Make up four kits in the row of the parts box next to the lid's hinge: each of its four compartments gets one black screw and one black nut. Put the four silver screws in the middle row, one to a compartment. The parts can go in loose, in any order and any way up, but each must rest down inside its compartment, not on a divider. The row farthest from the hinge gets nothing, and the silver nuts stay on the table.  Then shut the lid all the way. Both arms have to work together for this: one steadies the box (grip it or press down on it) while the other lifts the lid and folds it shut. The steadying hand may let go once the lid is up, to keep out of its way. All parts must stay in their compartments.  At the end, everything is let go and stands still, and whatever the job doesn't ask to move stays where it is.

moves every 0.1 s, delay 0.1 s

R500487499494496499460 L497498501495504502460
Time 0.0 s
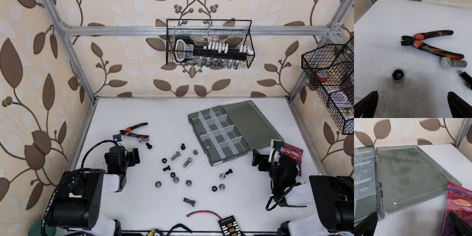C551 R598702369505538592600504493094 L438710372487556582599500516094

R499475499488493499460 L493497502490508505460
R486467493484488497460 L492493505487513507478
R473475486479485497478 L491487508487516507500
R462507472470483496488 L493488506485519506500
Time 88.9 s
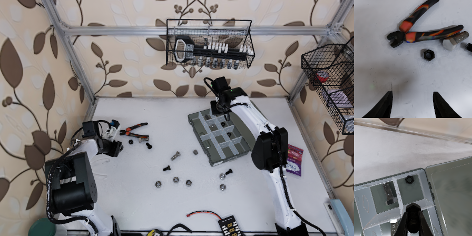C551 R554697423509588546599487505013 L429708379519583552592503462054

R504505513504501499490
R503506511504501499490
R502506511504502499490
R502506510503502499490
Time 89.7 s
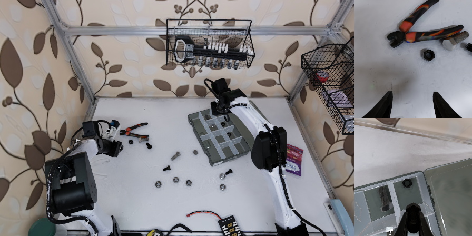C551 R555700425511587548599485504013 L429708379519583552592503462054

R501494503
R500495502
R499498500
hold
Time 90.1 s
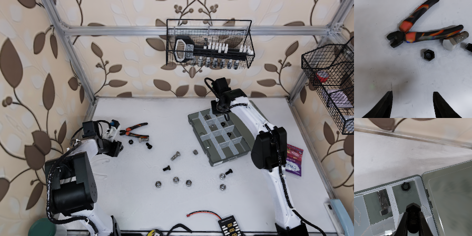C551 R555698427511586550599485503013 L429708379519583552592503462054

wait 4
R501509504
R502517508
R503526513
R505532515
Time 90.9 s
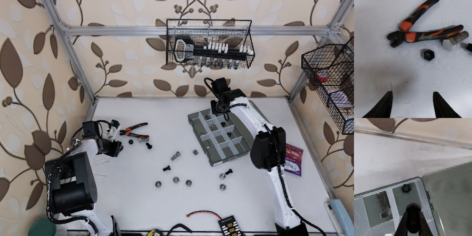C551 R555701428511586550599485503013 L429708379519583552592503462054

R504527515
R502520513
R499508511503499502490
R498503507
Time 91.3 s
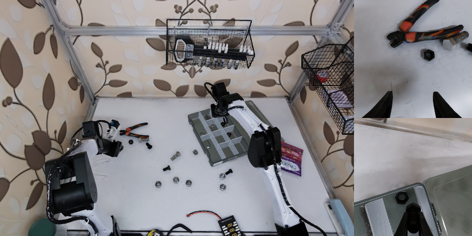C551 R557710431513587548599484503013 L429708379519583552592503462054

R499502504502499501514
R499502503501499501508
R499503502500499501506
R500504500
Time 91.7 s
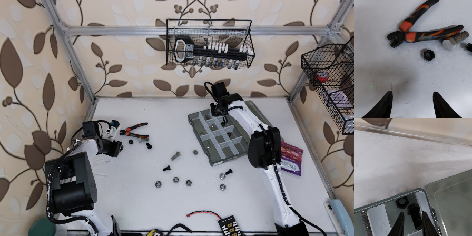C551 R556710432512585551599485502022 L429708379519583552592503462054

R500505499
R500505499
R500505499
R498491496
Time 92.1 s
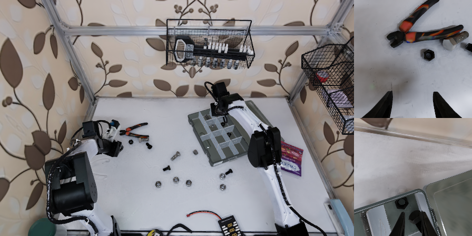C551 R557709433512585551599485502021 L429708379519583552592503462054

R495477492
R495463489499500501500
R494453488501501503500
R497457486500501503500
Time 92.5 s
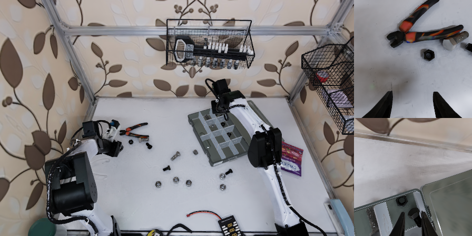C551 R557702433511585552599486502021 L429708379519583552592503462054

R489461475498505507500
R480457468499509511500
R475455466500510513500
R468460461500511514536
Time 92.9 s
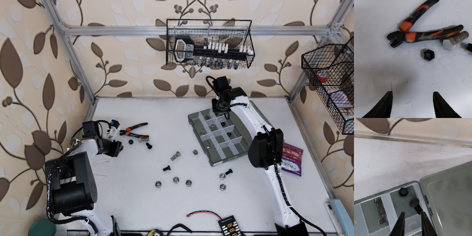C551 R554698427510587548600491497021 L429708379519583552592503462054

R465469460499512515536
R466480458498513514519
R465486460498515514500
R465487461498515514500
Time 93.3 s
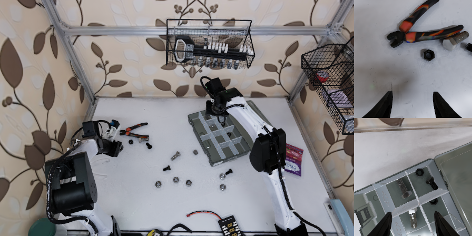C551 R545696416506590543599500487056 L429708379519583552592503462054

R465484463499516515500
R466482463499516515500
R467481463499517514500
R467482463499517514500
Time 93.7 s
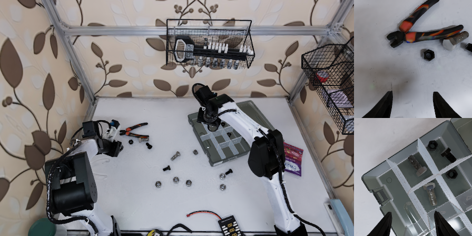C551 R536698407503592539597508476056 L429708379519583552592503462054

R467485461498517512500
R468487459497517512500
R469487459496517511500
R471489457495518510500
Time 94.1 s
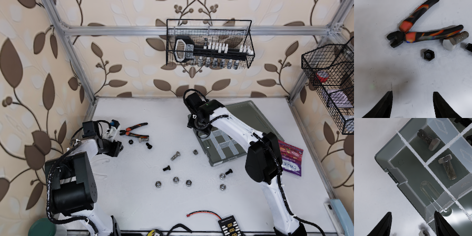C551 R524699396498594535590517461056 L429708379519583552592503462054

R473489457495518509500
R474491456494518508500
R474496456494518507500
R475499457493519507500
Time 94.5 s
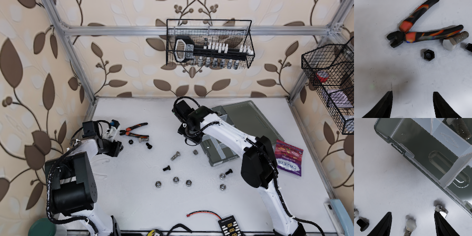C551 R514700385496595532582521447056 L429708379519583552592503462054

R475503459493519506500
R476512463493519505500
R477520468493518503500
R480526472493516502500
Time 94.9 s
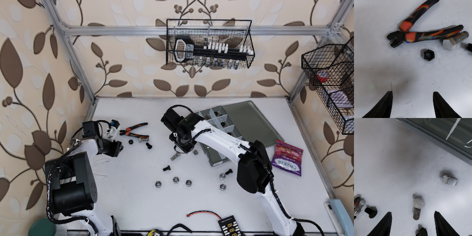C551 R505703376494596529571524434056 L429708379519583552592503462054

R486522478494513501500
R493518485495510500500
R496513492498506500500
R497513496499504500500
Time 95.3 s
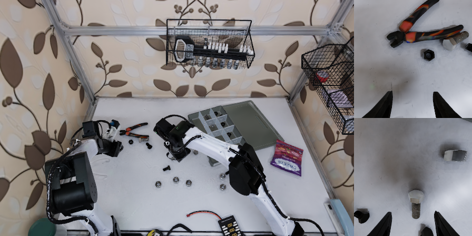C551 R502710372495597525565522427056 L429708379519583552592503462054

R498513496
R500514494498502498500
R502517493497501497500
R502517492497501496500
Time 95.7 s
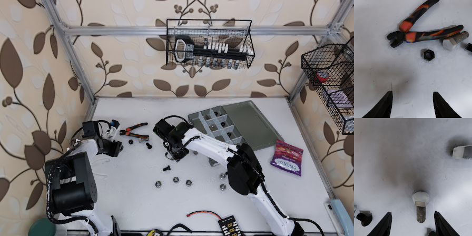C551 R500713373494596526563524426056 L429708379519583552592503462054

R502516492497501497500
R502515493498501497500
R503511492498501497500
R504510492498501497500
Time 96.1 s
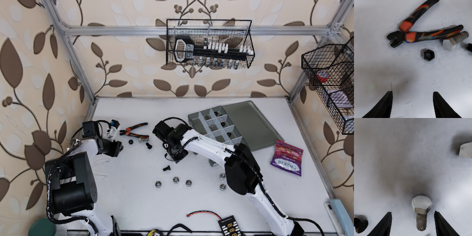C551 R500715374493596526563524426056 L429708379519583552592503462054

R505509491497501496500
R505508491497501496500
R505507490497501496500
R505505491497501497500
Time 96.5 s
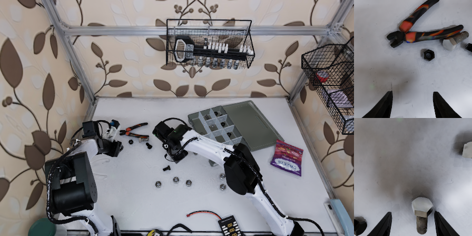C551 R500716374494596526562524426056 L429708379519583552592503462054

R504504491498500497500
R504503492498500497500
R503502493
R502500496
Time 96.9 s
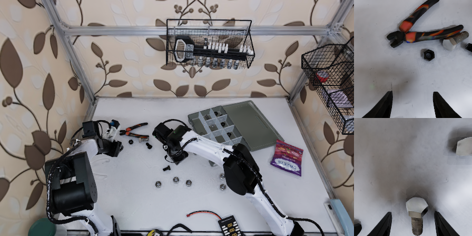C551 R500717372496597524563521425056 L429708379519583552592503462054

hold
hold
hold
hold
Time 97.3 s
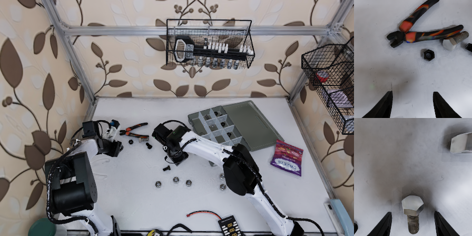C551 R500717371496597524563521425056 L429708379519583552592503462054

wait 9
R500500501501500500460
R500500501501500500460
R500500501500500500463
R499499501500500501483
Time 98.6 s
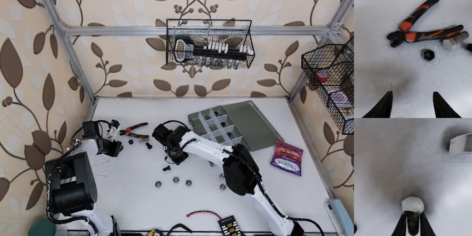C551 R501718371497597524563520425015 L429708379519583552592503462054

R499498501500500501486
R499499501500500501486
R499499501500500501486
R500486501
R500473501499499500490
R507454503498493499490
R513441505496487498490
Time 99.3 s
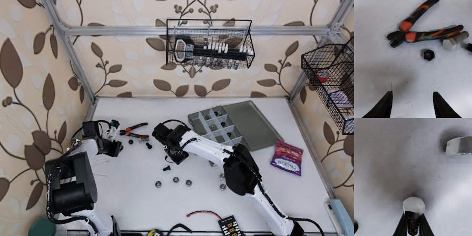C551 R500712372496597524564521426015 L429708379519583552592503462054

R531448506493481496490
R548456509492479494490
R556473509491479493490
R553472508493479496490
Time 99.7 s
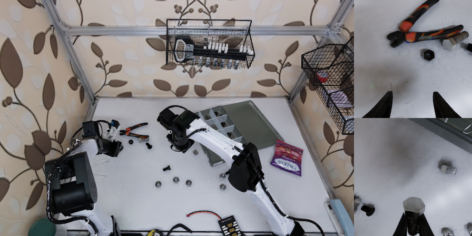C551 R511702377498598518575513435015 L429708379519583552592503462054

R542470505496479500490
R536472505497479502490
R535476507498478503490
R533480509499480504490
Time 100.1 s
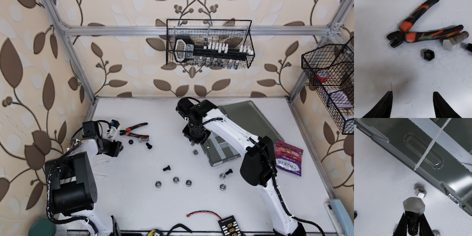C551 R525698380499599512585507447015 L429708379519583552592503462054

R536483512499480505490
R535481514501480506490
R532480514502480506490
R532482513503480506490
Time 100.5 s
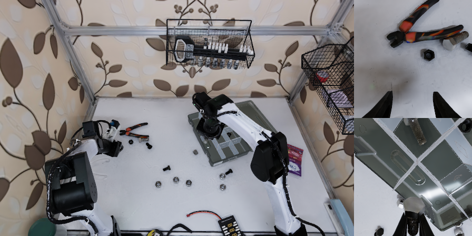C551 R539698384497600507591505460015 L429708379519583552592503462054

R528483512503480506490
R524485511503482506490
R519485510503484507490
R511489506503487506490
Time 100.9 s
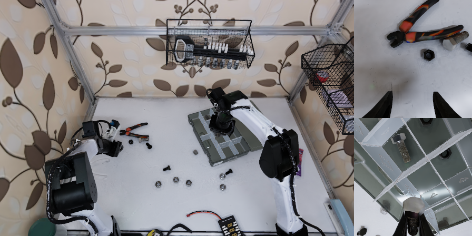C551 R548698388496600506596506471015 L429708379519583552592503462054

R505492504503490506490
R501493503504492506490
R499492503504494506490
R500490504505496506490
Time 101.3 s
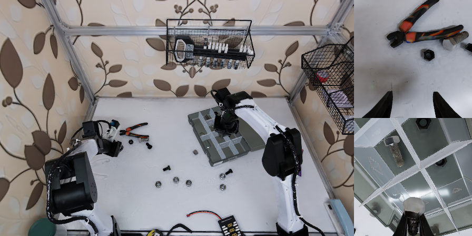C551 R552701388495600504597506478015 L429708379519583552592503462054

R501488506505497506490
R501488506505497506490
R500488506505497506490
R499487504505497506490
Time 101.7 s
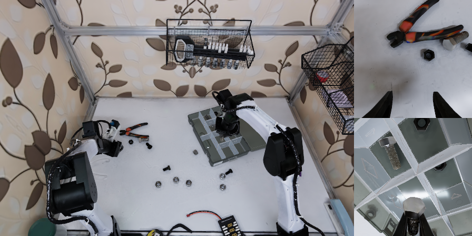C551 R554704389494600504598507480015 L429708379519583552592503462054

R497485503504497506490
R496482503504498506490
R496480503504498506490
R496480503504499506490
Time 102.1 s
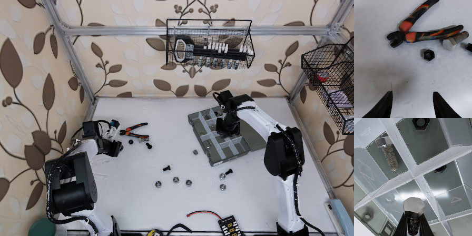C551 R554705389494600504598507481015 L429708379519583552592503462054

R496480503504499505490
R496482503504499505490
R497487503503499503490
R497494502
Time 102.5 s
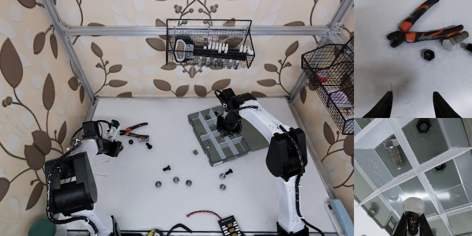C551 R554701389490599506598511482015 L429708379519583552592503462054

R498499502
R499500502
R499500502
R500501502
